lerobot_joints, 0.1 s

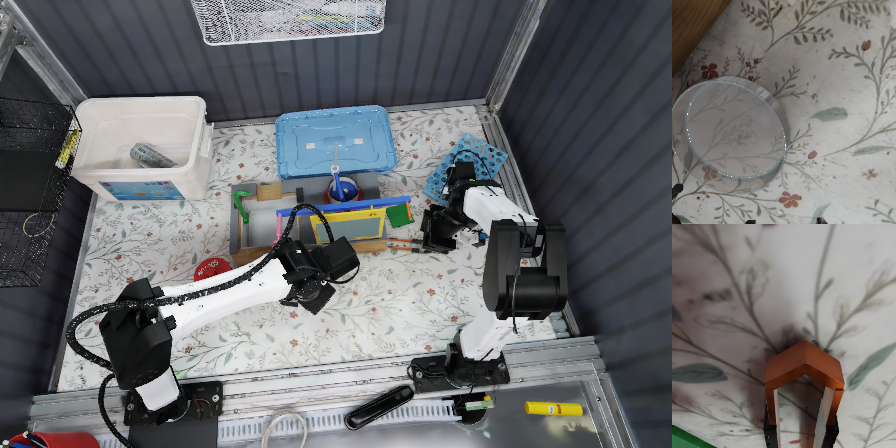R joints -6 98 58 -46 -18 98, 306 -286 33, 9 30 -95, -97 23 -2, 55. L joints -64 105 81 -62 -12 -18, 189 4 89, 22 3 -98, -69 -70 -18, 24. Camera -91 -49 923, 46 -3 -89, -10 -99 -2
{"right_j1.pos": -6.3, "right_j2.pos": 98.0, "right_j3.pos": 57.9, "right_j4.pos": -45.8, "right_j5.pos": -18.0, "right_j6.pos": 97.7, "right_grip.pos": 60, "left_j1.pos": -63.5, "left_j2.pos": 105.4, "left_j3.pos": 80.7, "left_j4.pos": -61.5, "left_j5.pos": -11.8, "left_j6.pos": -17.7, "left_grip.pos": 26}

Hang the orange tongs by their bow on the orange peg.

{"right_j1.pos": -5.7, "right_j2.pos": 98.6, "right_j3.pos": 55.8, "right_j4.pos": -43.3, "right_j5.pos": -17.9, "right_j6.pos": 97.9, "right_grip.pos": 60, "left_j1.pos": -63.5, "left_j2.pos": 105.4, "left_j3.pos": 80.7, "left_j4.pos": -61.5, "left_j5.pos": -11.8, "left_j6.pos": -17.7, "left_grip.pos": 26}
